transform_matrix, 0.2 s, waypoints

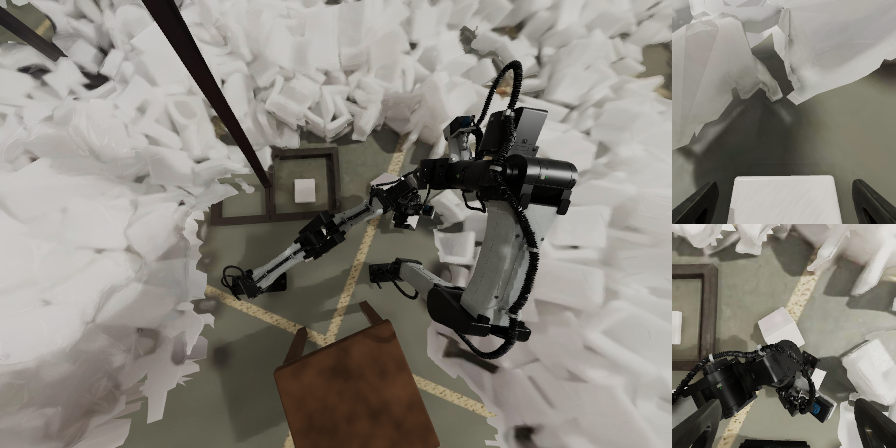R 272 -297 320, 47 2 -88, 1 -100 -2, 94. L 204 -368 43, -36 -78 -52, -90 44 -4, 94. Camera 74 -6 772, 17 -5 -98, -8 -100 4
right matrix: 0.884 0.006 0.468 0.272 -0.004 -1.000 0.021 -0.297 0.468 -0.020 -0.884 0.320; gripper: 0.094
left matrix: -0.256 -0.897 -0.361 0.204 -0.450 0.441 -0.776 -0.368 0.855 -0.036 -0.517 0.043; gripper: 0.094

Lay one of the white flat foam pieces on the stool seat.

right matrix: 0.884 0.006 0.468 0.272 -0.004 -1.000 0.021 -0.297 0.468 -0.021 -0.884 0.320
left matrix: -0.262 -0.896 -0.358 0.204 -0.451 0.441 -0.776 -0.367 0.853 -0.042 -0.520 0.040
